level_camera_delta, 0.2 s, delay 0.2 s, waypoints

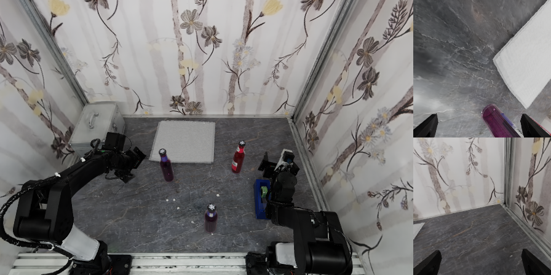R 295 719 484, 20 9 98, 97 9 -21, 94. L -286 798 490, 29 87 41, 57 -50 65, 94. Camera 883, 1 77 63, 100 -1 0

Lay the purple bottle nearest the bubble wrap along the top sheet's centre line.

L522495487464488473500
